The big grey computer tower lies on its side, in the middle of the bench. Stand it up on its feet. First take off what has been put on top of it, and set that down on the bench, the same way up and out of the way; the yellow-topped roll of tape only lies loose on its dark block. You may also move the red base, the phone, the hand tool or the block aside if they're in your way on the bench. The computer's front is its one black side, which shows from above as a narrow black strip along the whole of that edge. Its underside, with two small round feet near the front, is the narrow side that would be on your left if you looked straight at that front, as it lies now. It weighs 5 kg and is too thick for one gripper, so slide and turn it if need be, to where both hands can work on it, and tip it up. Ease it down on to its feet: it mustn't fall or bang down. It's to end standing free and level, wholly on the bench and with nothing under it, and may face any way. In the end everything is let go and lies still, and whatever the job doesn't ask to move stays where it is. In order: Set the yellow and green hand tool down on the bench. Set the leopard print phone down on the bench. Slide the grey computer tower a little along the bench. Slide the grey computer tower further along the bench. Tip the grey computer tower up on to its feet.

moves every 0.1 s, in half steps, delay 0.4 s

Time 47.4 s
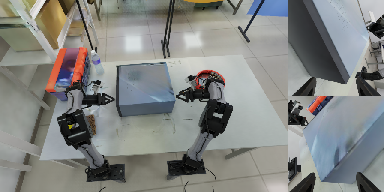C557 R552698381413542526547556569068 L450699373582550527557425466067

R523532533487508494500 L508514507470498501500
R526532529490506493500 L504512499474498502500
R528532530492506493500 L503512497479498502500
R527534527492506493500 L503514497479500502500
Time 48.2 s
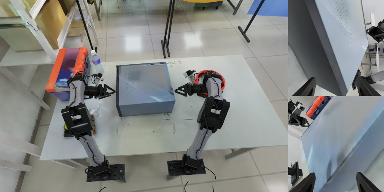C557 R550697388413542525547560564068 L451697383583552522556421477067

R530534524494504492500 L502514494484500503500
R530534518494504492500 L500512487486500504500
R529532515494506492500 L500512485486502504500
R529532513494504492500 L500512485486502504500
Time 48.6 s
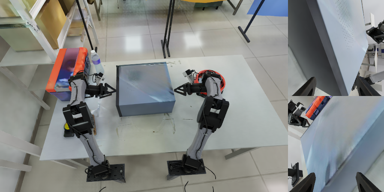C557 R550698390413542525548561563068 L451698385583552521556420479067

R529532513494504492500 L500512485486502504500
R527532513494504492500 L500512485486502504500
R527532513494504492500 L500512485486502504500
R527532513494504492500 L500512487486502504500
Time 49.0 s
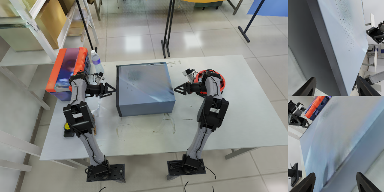C557 R550698391413542525548561563068 L452698386583552521556419480067

R529534513494504492500 L500512487486502504500
R529532513494504492500 L500512485486502504500
R529532513494504492500 L500512485487502502500
R529532513494504492500 L500512485489502503500
R529532513494504492500 L500512485489502503500
R500500500500500500500 L500500500500500500500
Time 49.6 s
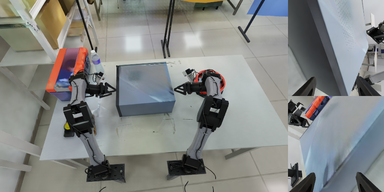C557 R550698391413542525548561563068 L451698386583552521556420480067

R500500500
R501496498
R501496498
R503496499
R503496499
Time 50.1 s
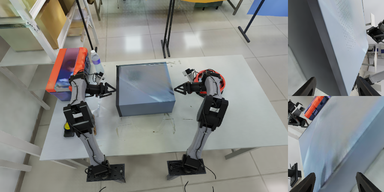C557 R550698392413543525548561563068 L451698386583552521556420480067

R503496499
R503496499
R503496499
R503496499
R503496499
R503496499
R503496499
R503496499
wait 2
R494504498500500500500 L508504496496500501500
R488512498498500499500 L513510493492502499500
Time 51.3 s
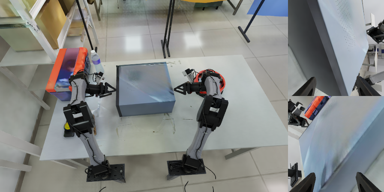C557 R550698392413543524548561563068 L451698387583552521556420479067

R486518498496500499500 L518512491489502501500
R484522497495500496500 L519516491489502501500
R482522496 L516518490489502501500
R484522497497500495500 L514520490487500502500
R487522496497502495500 L512522489487500502500
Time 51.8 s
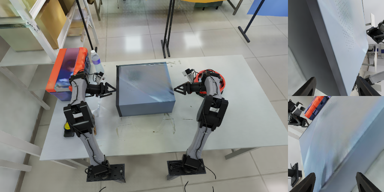C557 R549699392413543524548562563068 L452698386583552521556420480067

R488518498498502493500 L512524489487500502500
R490512499500500494500 L509522490491500503500
R492506499502500492500 L504518493492500504500
R496504499502500492500 L499516496496500505500
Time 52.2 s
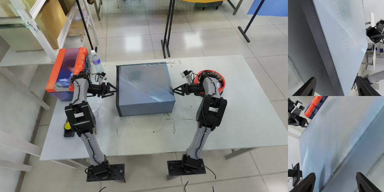C557 R547702391412543523547564561068 L455699386583552518555419482067

R499504497502500492500 L499512497
R497504497502500492500 L499512497
R497504497502500492500 L499512497
R497504497502500492500 L499512497
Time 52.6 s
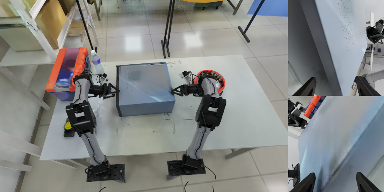C557 R546703391412543522547565560068 L457700385584552516554417485067

R497504497502500492500 L499512497
R497504497502500492500 L498508499
R499502497502500494500 L497504501
L497500503
R499504497 L497498503
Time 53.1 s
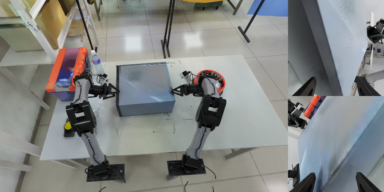C557 R546703391412543522547565559068 L457701384584553515555417487067

R499504497 L499496504
R499504497 L499496504
R499504497 L499496504
R499504497 L499496504
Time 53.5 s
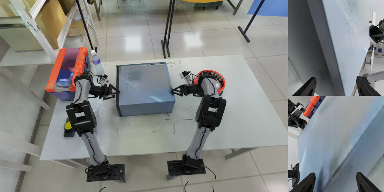C557 R546703391413543523548564560068 L457702384583554515556418487067

L499496504
L499496502
L499496502
L500496500
L500496500
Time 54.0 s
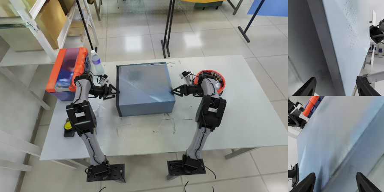C557 R546703391413544523548564560068 L456702384583554515556418487067

L500496500
L500496500
L500496500
L500496500
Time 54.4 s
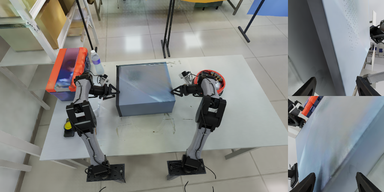C557 R546704391414545523549563560068 L456702385583554515556418486067

L500496500
L500496500
L500496500
L500496500
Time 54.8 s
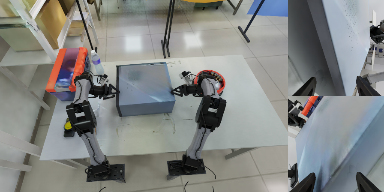C557 R546704391414545523549563560068 L456702385583554515556418486067

R496500499 L504494499
R490498499 L511494499501502498500
R486498498499498502500 L515492500
R484494499 L517490499501502496500
R485492500501498504500 L515490500
R485492500 L515488500502500494500
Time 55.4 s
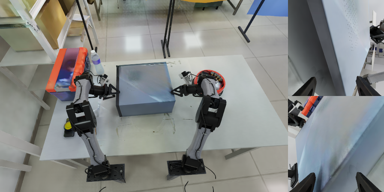C557 R546704390414545523549564560068 L457702385583554515556418486067

R485492500 L517488499502500494500
R484490499500500506500 L521486498502500492500
R482488498500500506500 L526484498502502492500
R482486498502498507500 L530482497503504490500
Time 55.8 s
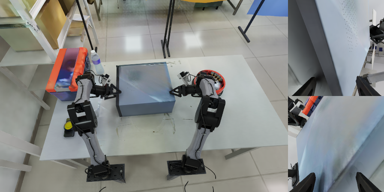C557 R543704390413545521548564560068 L459702385583554514556418486067

R484488499502498507500 L528482496503504490500
R484488499502498507500 L528482496503504490500
R484486499502498507500 L528482496503504490500
R484486499502498507500 L528482496503504490500
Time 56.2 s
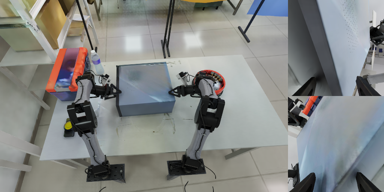C557 R542704389413545521548565559068 L459702385583554515556418487067

R484486499502496507500 L528482496503506490500
R484488499502496507500 L528482496503506490500
R484486499502496507500 L528482496503506490500
R484488499502496507500 L528482496503506490500
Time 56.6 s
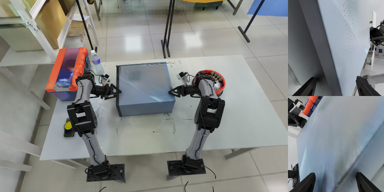C557 R542704389413545521548565559068 L459702385583554515556418487067

R484486499502496507500 L528482496503506490500
R484486499502496507500 L528482496503506490500
R484486499502496507500 L528482498503506490500
R484488499502496507500 L526484498503506490500
R484486499502496507500 L526484498503504490500
R484486499502496507500 L526484498503504490500
R484488499502496507500 L526484498503504490500
R484488499502496507500 L526484498503504490500
R484488499502496507500 L526484498503504490500
R485488500502496507500 L526484498503504490500
R484486499502496507500 L526484498503504490500
R485488500502496507500 L526484498503504490500
R462476488497492516500 L549470490500508481500
R440464477492488527500 L571454482498512472500
R422448463485486535500 L589440469491514462500
R403434448477484545500 L606424458485514453500
R400426443472484548500 L608416450480514450500
R397420436469484551500 L610410444475512448500
R396416430467484552500 L610408436471512447500
R394412423464484554500 L608406429469512446500
R394414416464484554500 L608406425469510446500
R396414411464486554500 L605408420467510445500
R395416406464486554500 L604408417467510445500
R397416409464486556500 L601408421469510444500
R397416409465486556500 L599408418470508442500
R397418407465486556500 L597410417470508442500
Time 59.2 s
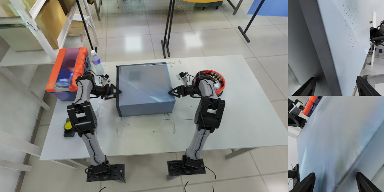C557 R542704388414546521549565558068 L459702384582555515556418488068

R399418403467486557500 L594410414470506442500
R500500500500500500500 L500500500500500500500
R500500500500500500500 L500500500
R494496511 L506496514
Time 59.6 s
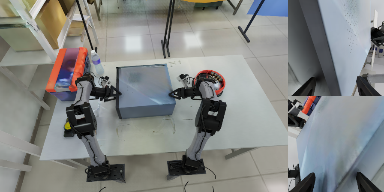C557 R542704384414546521550566556068 L459702380582556514558419489068

R493496510 L508496513
R493496510 L508496513
R493496510 L507496513499500491500
R493496510 L507496513499500491500
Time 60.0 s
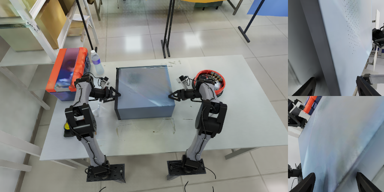C557 R541703381414546521549567555068 L458702379580558515559420488068

R493496510 L507496513499500491500
R493496510 L507496513499500491500
R494496511 L507496513499500491500
R493496508503498505500 L507496513499500491500
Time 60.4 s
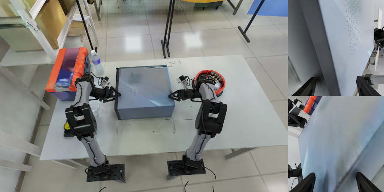C557 R541703381414546521549568555068 L458702379579559514561422488068

R493498508505498506500 L507496513501500492500
R493498508505498506500 L507496513501500492500
R493498508505498506500 L507496513501500492500
R475488500507500519500 L532486493534508477500
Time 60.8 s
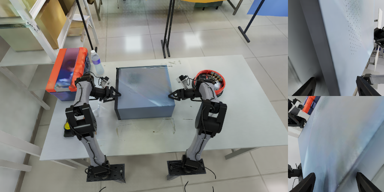C557 R541703381414547520550568553068 L458702379579559514561421489068

R455480490508502534500 L555476471568516465500
R441470475499500542500 L570466459558518457500
R426460462492494546500 L583458457528520452500
R424456449486490546500 L583454451499518449500
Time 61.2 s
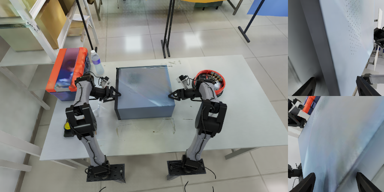C557 R541703381414547520550568553068 L458702379579559514561421489067

R423454438481488546500 L582450440489516448500
R423454425481488546500 L581452429488516450500
R423454413477486547500 L578452418484514451500
R424456396475488547500 L577452403480514452500
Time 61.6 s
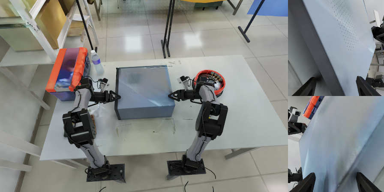C557 R541703382414543526550569552068 L458702377580554526560426469067

R424456382470488549500 L574452391475512452500
R423456373468488549500 L573454382471510453500
R423456371463488549500 L569456381471508453500
R500500500500500500500 L500500500500500500500
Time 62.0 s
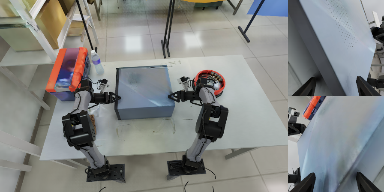C557 R541703381414542529551566555068 L458702376580552530560428464068

R500500500500500500500 L500500500500500500500
R498500512 L503498511
R496502505 L504500508
R497502503 L504500508
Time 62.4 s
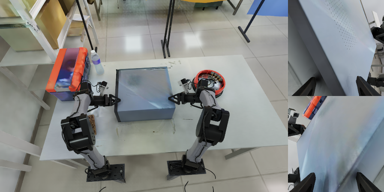C557 R541703377415542531552564556068 L458702372580552531560429464068

R496502505 L503500509
R462488473488490525500 L543480482498512474500
R428472442476480549500 L582462454495524450500
R425468424473482552500 L581458437491522449500
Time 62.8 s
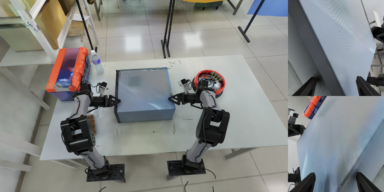C557 R541702376415543530552565555068 L458702371580552530560428465068

R423464406468484555500 L580456420488518446500
R424462384467486557500 L576454400486514445500
R423460360467490557500 L573450381483512446500
R421456339467492557500 L569448360481508446500
R420454330467492557500 L565448353481506448500
R420454336469492557500 L566446357485504447500
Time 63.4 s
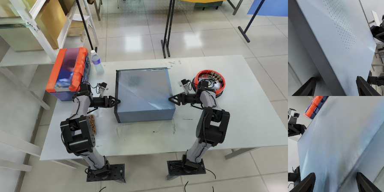C557 R541702376414541530551564558068 L458702370580551532560430461068

R420450347472492561500 L565446367486504445500
R500500500500500500500 L500500500500500500500
R500500500500500500500 L500500500500500500500
R499498523492498504500 L505496518
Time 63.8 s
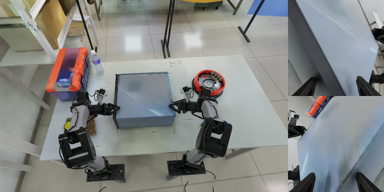C557 R540702363415539535552562559068 L458702359578550537562433459068

R496502511 L506498506
R498504518 L506498506
R498504514 L506498506
R498506514 L506498506
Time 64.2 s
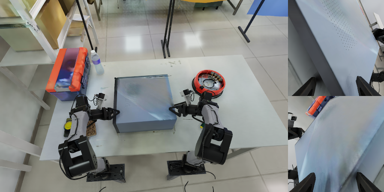C557 R540702360416540536554561558068 L458702353577551538563433461067

R498506508 L507498504
R498506508 L507498504
R498506508 L507500504
R472492476492490527500 L539482477508516473500
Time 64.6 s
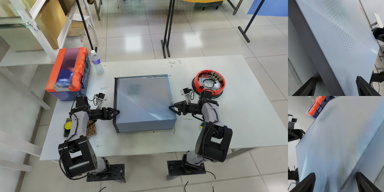C557 R540701361415540535553563557068 L458702353577551538563433461067

R446478445481482553500 L571464449512528449500
R439476420481484555500 L568464431510524449500
R433474393481486555500 L564462415506516447500
R428476375480490550500 L561462406497510449500
R426474361477492547500 L557462399491508449500
R437482388475494540500 L549468419489508455500
R448490419475492534500 L541474444491510462500
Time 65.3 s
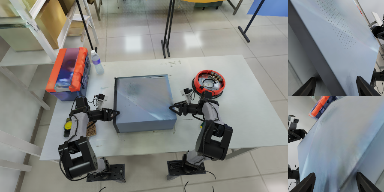C557 R540701361413536535550562561068 L458702353578548540563437454068

R470500455480494523500 L526484470495508475500
R489510476489498509500 L508494488504504489500
R504512482491504508500 L492496493503498490500
R520514490492510504500 L475498498504492493500
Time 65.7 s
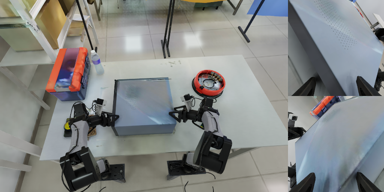C557 R539701353415534540553554565068 L457702348576546546565442451068

R532514493492516506500 L462498501504486493500
R544514495492520506500 L449498503502480492500
R547518496492522504500 L445506502501478498500
R542520494491520501500 L448512500497478501500
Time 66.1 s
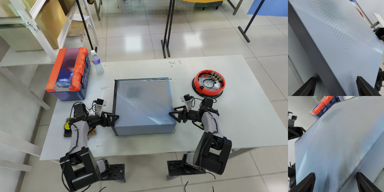C557 R539702353415535540553554566068 L457702347576546546565443450068

R530522493492514499500 L458516499497484503500
R520522490492510499500 L467518498496486505500
R516522488492510499500 L470518497496488505500
R516522490492510499500 L471520497494488505500
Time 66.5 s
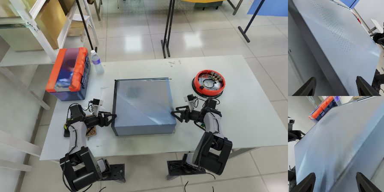C557 R543701354417532545555555562068 L454700348576541551564441451067

R516522490492510499500 L471520497494488505500
R518522491494508500500 L471520497494488505500
R518520491494508498500 L471520497494488505500
R518520491494508498500 L471520497494488505500
R518522491492508498500 L476520497494490505500
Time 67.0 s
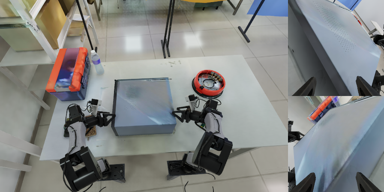C557 R544701354417532546556556561068 L453699348575540552565441452067

R518522491494508498500 L484518497496494505500
R517520493494508498500 L490514499496496505500
R517520493494508498500 L492512499496498505500
R517522493494508498500 L492512499496498505500
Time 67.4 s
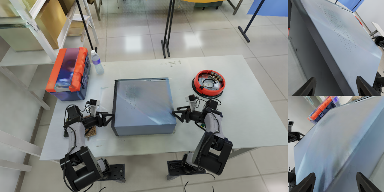C557 R544701354417532546556556561068 L451700348574540554566441454067

R517522493494508498500 L492512499496496505500
R517522493494508498500 L494512500494496505500
R517522493494508498500 L492512499494496505500
R517522493494508498500 L492512499494496505500
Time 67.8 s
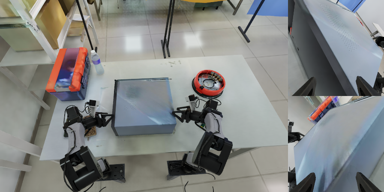C557 R544701354417532546556556561068 L450700348573540555566441454067

R513520492494508498500 L494512500494496505500
R508514494497504497500 L494512500494496505500
R505508497 L492512499494496505500
R504506499 L494512498494496505500
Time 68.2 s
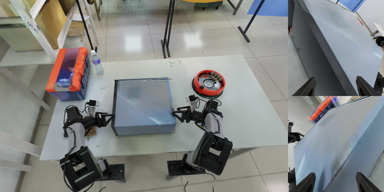C557 R545701353418532547556557560068 L450700348573540555567441454067

R504506499 L494510500494496505500
R504506499 L494510500494496505500
R504506499 L494510500495496503500
R504506499 L494510500495496503500
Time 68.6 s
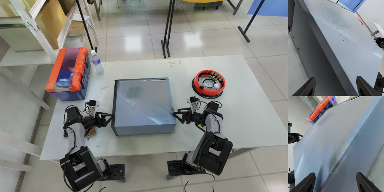C557 R546703353418532548557558558068 L450700348573541555567441454067

R504504499 L494510500495496503500
R504504499 L494510498495496503500
R504502501 L494510498495496503500
L494508498495496503500
L494508500
L494506500
L494506500
L494506500
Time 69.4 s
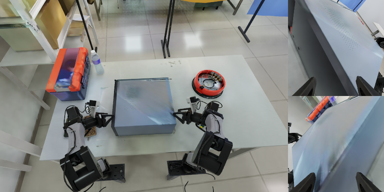C557 R546703353419533548558558558068 L450701348573541555567441455067

L494506500
L494506500
L496506501
L496504501
hold
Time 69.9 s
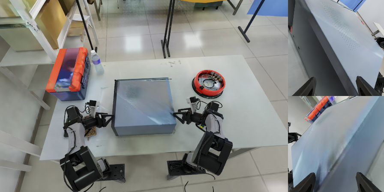C557 R546703353419534548558558558068 L450701348573541555567441455067

hold
hold
hold
R510498495498500499500 L496498492500502500500
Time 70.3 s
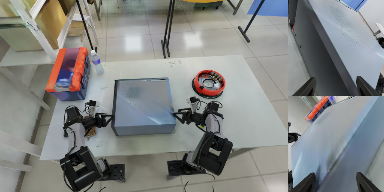C557 R546703353419534548558558557068 L449702348572543555568441457067

R518500489499498497500 L490496484500504500500
R528500479496496499500 L486498472500508500500
R530504472494492500500 L486496466500512500500
R525512462491490501500 L489494463503514499500
R516514455491486501500 L494496460505516497500
R505518451491486503500 L501504458505516497500
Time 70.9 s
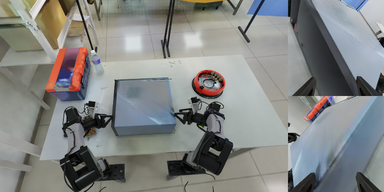C557 R549703352420535549560556558068 L448703346571543555569441458067

R501520452492484504500 L503508459506516495500
R495526455492484504500 L508512461505516497500
R491532455490486505500 L510520461504516495500
R485538455488486505500 L517530459499516496500
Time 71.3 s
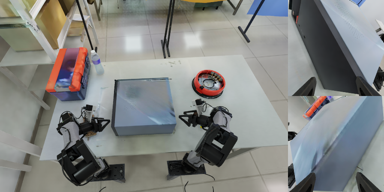C557 R554705348420536547559556558068 L444705341573545552568440457067

R479546454486486506500 L522540457496516492500
R474552456483486507500 L525544460495516494500
R473556458483488507500 L524544464495516494500
R474556464484488503500 L525542468497516495500
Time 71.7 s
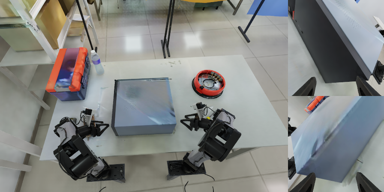C557 R556709344418538543557554562068 L443708336575543550565442451067

R476558471487490502500 L522542476497516497500
R479544481489492501500 L516530484501512498500
R480540485489492503500 L513530492502512501500
R479536487489492503500 L514528494502510501500
